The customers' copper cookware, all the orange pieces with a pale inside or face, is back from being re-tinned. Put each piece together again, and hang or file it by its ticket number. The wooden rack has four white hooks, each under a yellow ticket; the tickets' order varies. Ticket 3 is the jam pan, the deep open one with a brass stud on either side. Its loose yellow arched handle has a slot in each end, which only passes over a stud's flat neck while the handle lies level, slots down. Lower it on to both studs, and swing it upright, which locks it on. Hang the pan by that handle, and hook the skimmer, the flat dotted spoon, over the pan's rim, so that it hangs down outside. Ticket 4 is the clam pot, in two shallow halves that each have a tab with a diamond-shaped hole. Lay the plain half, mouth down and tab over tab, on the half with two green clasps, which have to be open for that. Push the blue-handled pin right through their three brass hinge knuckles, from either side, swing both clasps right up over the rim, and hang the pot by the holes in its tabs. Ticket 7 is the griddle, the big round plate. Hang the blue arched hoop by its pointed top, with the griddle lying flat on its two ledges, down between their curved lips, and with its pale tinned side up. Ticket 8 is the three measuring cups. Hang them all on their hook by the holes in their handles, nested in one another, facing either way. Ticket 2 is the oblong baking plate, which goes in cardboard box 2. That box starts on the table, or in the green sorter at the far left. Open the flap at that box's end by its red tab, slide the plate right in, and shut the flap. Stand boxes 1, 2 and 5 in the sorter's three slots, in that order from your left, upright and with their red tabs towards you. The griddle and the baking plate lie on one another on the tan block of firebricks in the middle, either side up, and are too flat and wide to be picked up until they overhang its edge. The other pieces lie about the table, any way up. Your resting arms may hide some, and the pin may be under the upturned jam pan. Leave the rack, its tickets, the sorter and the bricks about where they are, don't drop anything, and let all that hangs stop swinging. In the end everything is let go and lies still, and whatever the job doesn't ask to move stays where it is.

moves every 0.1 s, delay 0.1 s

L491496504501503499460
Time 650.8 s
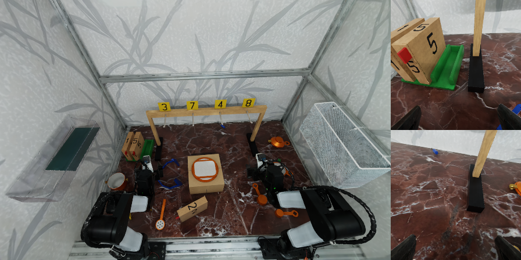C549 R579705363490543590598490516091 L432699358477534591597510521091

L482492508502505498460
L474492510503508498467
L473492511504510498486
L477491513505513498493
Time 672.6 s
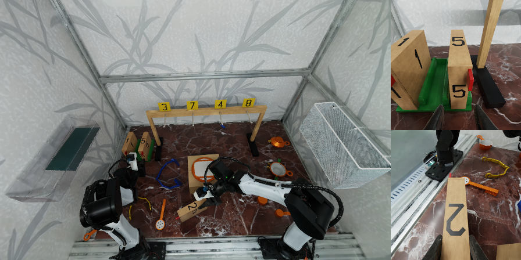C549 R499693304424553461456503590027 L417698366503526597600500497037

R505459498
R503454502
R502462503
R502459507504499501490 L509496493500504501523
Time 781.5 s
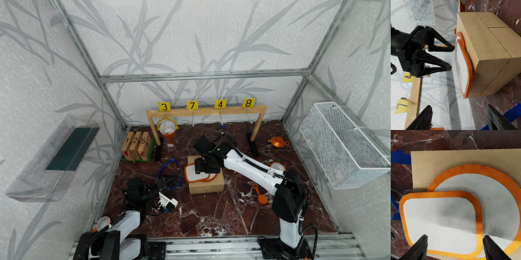C549 R505688343476595519597522511063 L474684330584516552486599493065

R504503502503504501500
R505506501503504500500
R505507501502503499500
R505507501501503499500
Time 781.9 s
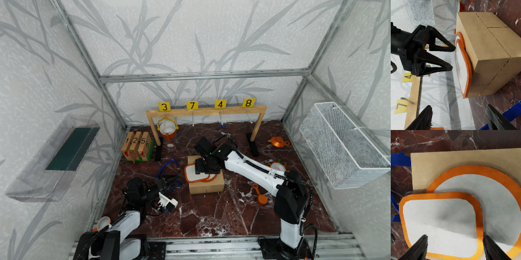C549 R505688343474594521596524511063 L474684330584516553486599493065

R505507501501503498500
R505507501501503498500
R505507501500503498500
R505507500500503498500
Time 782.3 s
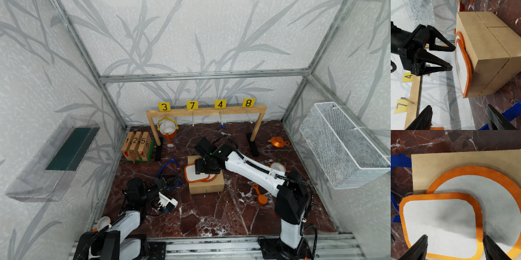C549 R506688343474594522596524510063 L474684330584516553486599493065

R504507500
R504506499
R504506499
R504506498
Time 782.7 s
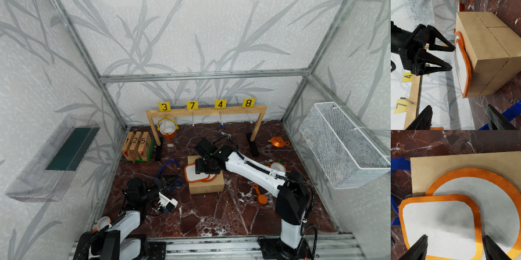C549 R506688344474594524597524509063 L474684330584516553486599493065

R503506498
R503505498
R503505498
R503505498
R503505498
R503505498
R502505498
R502505499
R502504499
R502504499
R502504499
R502504499
R502504499
R502504499
R502504499
R502504499
R504507500
R507510502498501498500
R502510501
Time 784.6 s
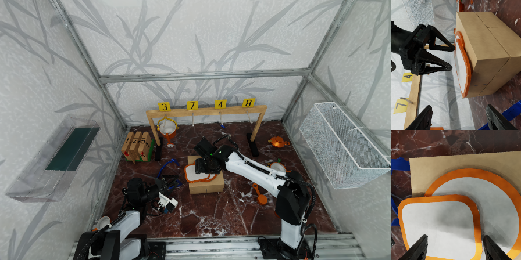C549 R506688344474594524597524509063 L474684330584516553486599493065

R496511498498500498500
R490511498498500498500
R487511499498501498500
R487511499498500498500
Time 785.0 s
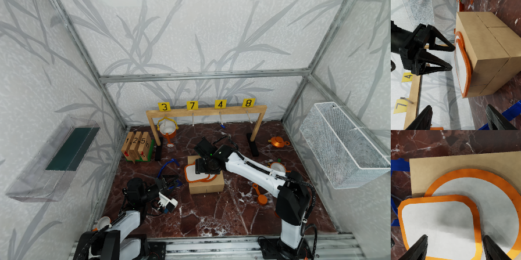C549 R506689344476594525597523507063 L474684330584516553486599493065

R488511498
R493499497
R498487495497499501500
R509472497498499502500
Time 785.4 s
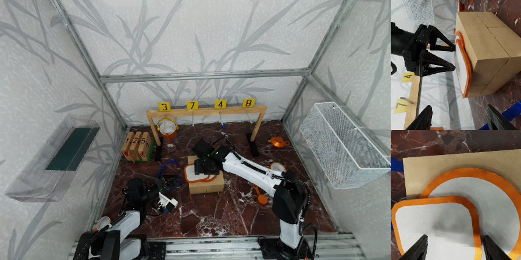C549 R506690344480595524598519507063 L474684330584516553486599493065

R518461501499499503500
R527458506501499505500
R534454511504498507500
R536453510506497508500
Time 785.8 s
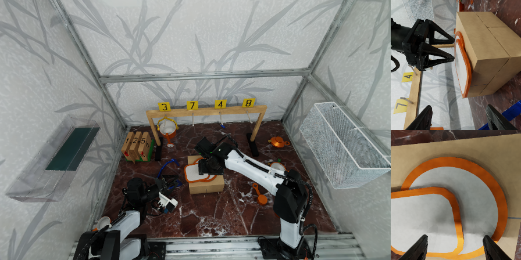C549 R515688343484597518599516503063 L474684330584516553486599493065

R525460506506496507500
R519468504505495506500
R515473504505495506500
R515475503505496506500
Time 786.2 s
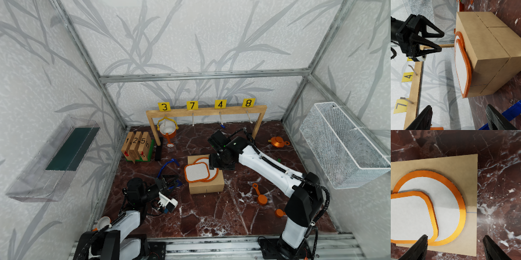C549 R524683344483597518599517504063 L474684330584516553486599493065

R514472505506496506500
R510470506507496507500
R506472505507496507500
R505474504506496506500
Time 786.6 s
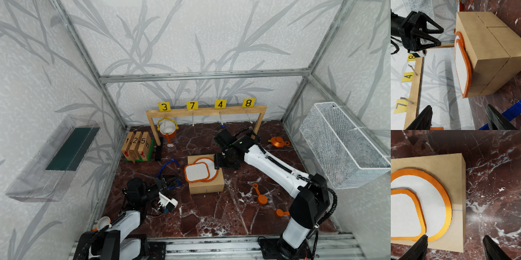C549 R530682345483597518599517504063 L474684330584516553486599493065

R504474505506497506500
R504473506507497507500
R505473506507497507500
R503473505507497507500
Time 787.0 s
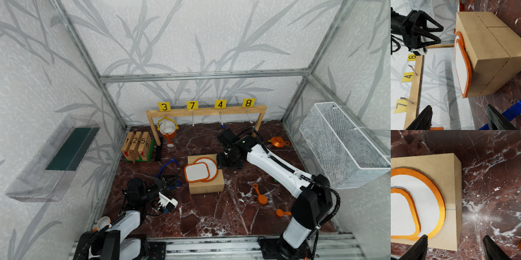C549 R533682345483597517599516504063 L474684330584516553486599493065

R498473505507497507500
R496474504507497506500
R496475504507497506500
R496475504507497506500
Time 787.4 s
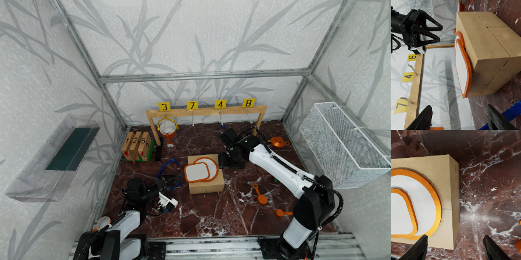C549 R534682345483597517599517504063 L474684330584516553486599493065

R495475504507497506500
R496477505507498506500
R496483506505499505500
R496489507504500503500
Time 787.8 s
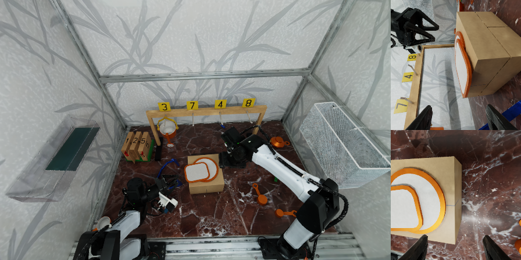C549 R534677345479596521598520507063 L474684330584516553486599493065

R496495506503500502500
R497498504
R498500502
hold
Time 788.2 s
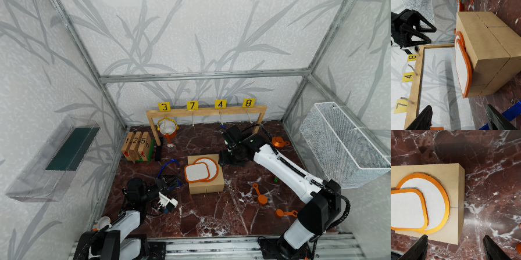C549 R533675346477595523597522507063 L474684330584516553486599493065

hold
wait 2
R486504496495499499500 L501500500
R471507493491498499500 L502500500
R460511490487497499500 L502500500
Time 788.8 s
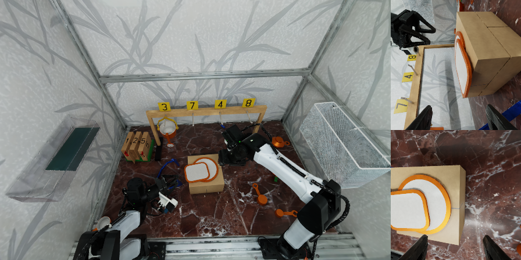C549 R530673348476594524597523509063 L474684330584516553486599493065

R469518486487498498500 L502500501
R472523485484499496500
R471522487483500496500
R464520491484500497500
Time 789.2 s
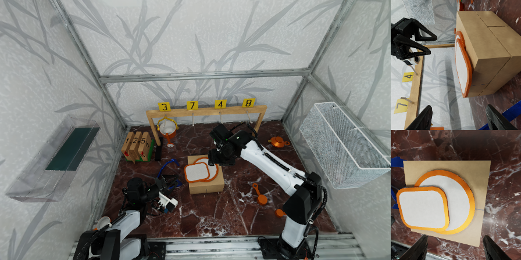C549 R518675346475596514596524511063 L474684330583516553486599493065

R474521488485500496500
R484526486486500495500
R491526488488501496500
R491527491490501496500
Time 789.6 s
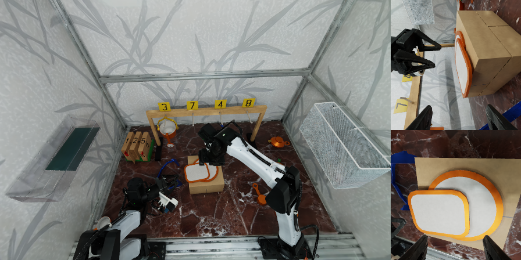C549 R510679346475597505596525510063 L474684330583516553486599493065

R490527492491500496500
R490525493492500497500
R493521492493500497500
R497519493494501497500
